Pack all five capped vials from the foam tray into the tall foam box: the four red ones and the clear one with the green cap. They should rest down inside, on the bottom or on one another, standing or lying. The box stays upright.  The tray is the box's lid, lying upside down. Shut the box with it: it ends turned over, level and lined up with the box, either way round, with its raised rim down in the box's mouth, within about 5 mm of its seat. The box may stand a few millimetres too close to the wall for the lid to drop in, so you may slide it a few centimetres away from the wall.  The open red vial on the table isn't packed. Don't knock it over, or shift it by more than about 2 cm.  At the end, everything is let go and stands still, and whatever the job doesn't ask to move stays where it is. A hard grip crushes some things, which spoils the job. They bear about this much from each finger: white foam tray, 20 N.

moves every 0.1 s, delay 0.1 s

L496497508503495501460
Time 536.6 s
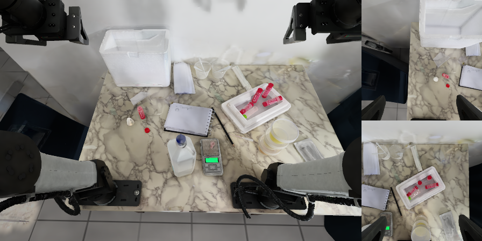C559 R572562341498587549600502501094 L433564339498589546600501502094

L492495516507490502460
L502501524506491502463
L515508529505495501483
L525513531503498500491
L528513532504499500500
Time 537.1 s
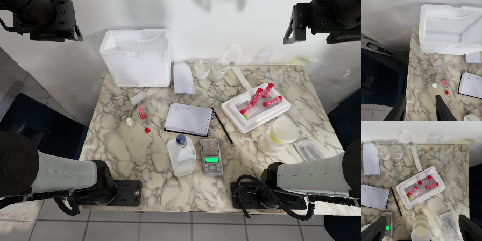C559 R572562341498587549600502501094 L438566346497587549600501505039

L528509533505498500500
L529507533506498500500
L530506534506498500500
L531507533506499500500
L531507532505499500500
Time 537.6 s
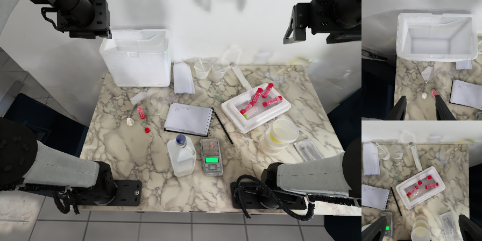C559 R572562341498587549600502501094 L452571357500586551600500500039

L531505533506499500500
L532503534507499500500
L532499535508498500500
L532498536508498499500
L531499536508498499500
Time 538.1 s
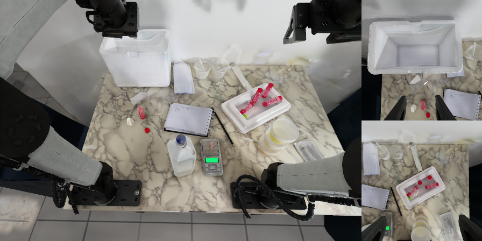C559 R572562341498587549600502501094 L464577366502585552600500497039

L531502535507498499500
L531505534505498500500
L533506534505498500500
L531505532505498499500
L521501524505497499500
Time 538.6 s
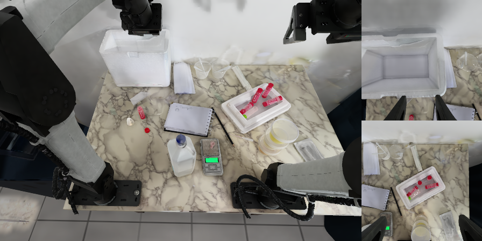C559 R572562341498587549600502501094 L477584377503585552600500495039

L516501520504497499500
L514501518504498500500
L515502518503498500500
L514504516
L512502515502499501500
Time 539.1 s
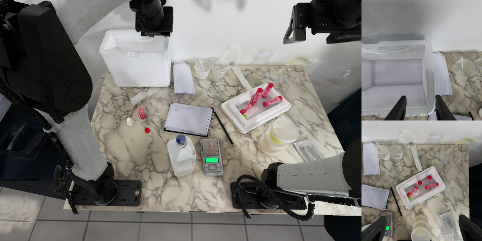C559 R572562341498587549600502501094 L483588382503586552600500495039

L509500513
L507496511503499500500
L505498508502498501500
L504500507
L504503507501498501500
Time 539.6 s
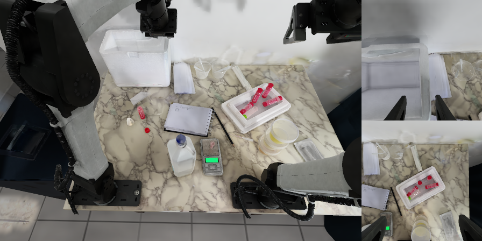C559 R572562341498587549600502501094 L485590384503586551600500494039

L504505507
L503504507
L503502506
L503499506
L503499505
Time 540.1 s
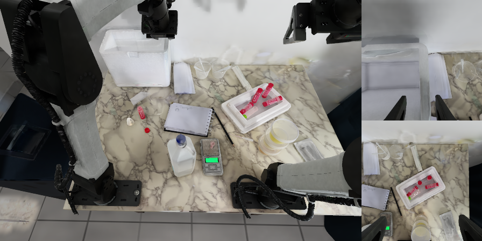C559 R572562341498587549600502501094 L485592385503586550600500495039

L503499505
L503499505
L502499505
L502498504
L501496503
L500495502
L500496501
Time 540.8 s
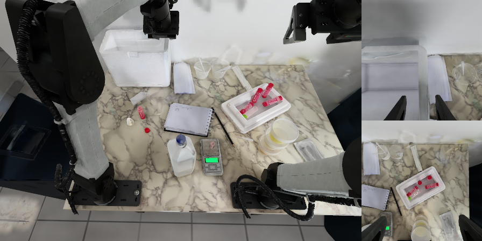C559 R572562341498587549600502501094 L486592386501586551600501496039

hold
hold
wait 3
L501511501497500502500
L502523503494500503500
L502529502492500503500
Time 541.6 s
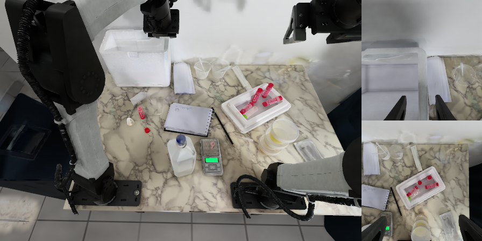C559 R572562341498587549600502501094 L487592387501586552600501496039

L500533498491499504500
L499525495493499503500
L498516494494499502500
L498512494495500502470
L498511494495500502470
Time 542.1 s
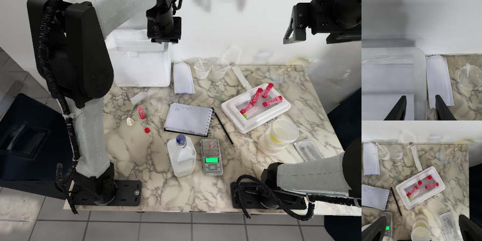C559 R572562341498587549600502501094 L487599388499588548600503497031

L498511494495500502485
L498510494496500502500
L498510493495500502500
L498510494496500502500
L497508484496500502506
L495506474496501501500
L494507465495502502500
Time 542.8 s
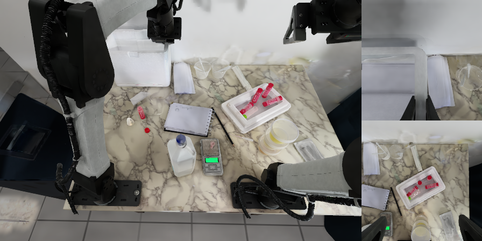C559 R572562341498587549600502501094 L487599388498587548600503497013

L493508458494502502500
L495508466494502502525
L495507476494501501525
L496504485496501500516
L498496493
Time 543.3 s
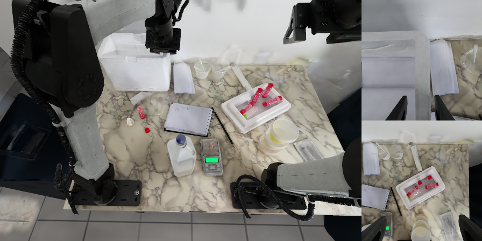C559 R572562341498587549600502501094 L486602378496590543600506495037

L499495495
L499494495
L500478498505500496500
L501464501508501494500
L500452500511500493500
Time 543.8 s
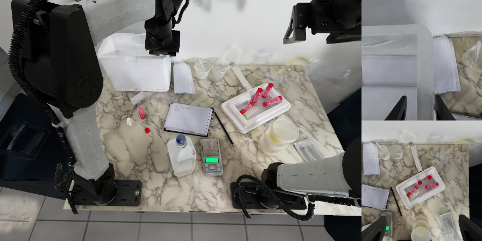C559 R572562341498587549600502501094 L485602377496591542600506495037

L500448498512500493500
L500460499509500494500
L500472501507500496500
L501483503504500497500
L502488503503500498500
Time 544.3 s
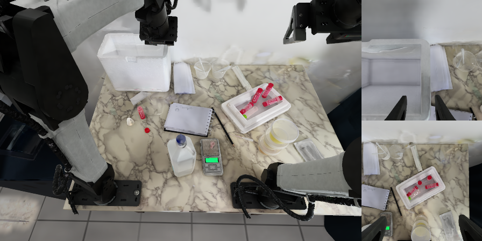C559 R572562341498587549600502501094 L485591376501586550600502495037

L502488503503500498500
L502488503503500498500
L501489503503500498500
L501491502
L500494501
L500495501
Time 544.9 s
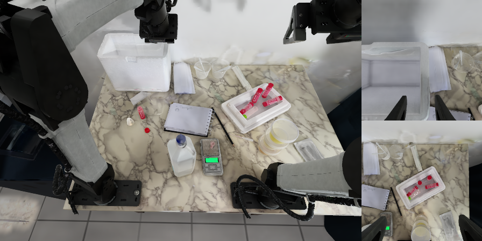C559 R572562341498587549600502501094 L485590376501586552600501495037

L500497501
L500498501
hold
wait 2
L511496498500508499500
L522492494500515498500
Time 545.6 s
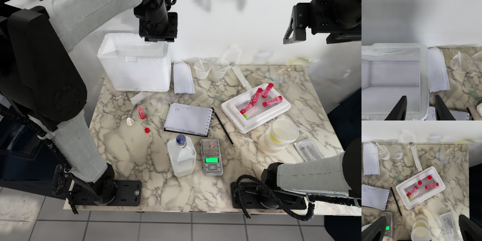C559 R572562341498587549600502501094 L486589376502585552600500495037

L533485493502520497500
L541480492505523498500
L538483492505520499500
L540489491505522500500
L542495490505523500500
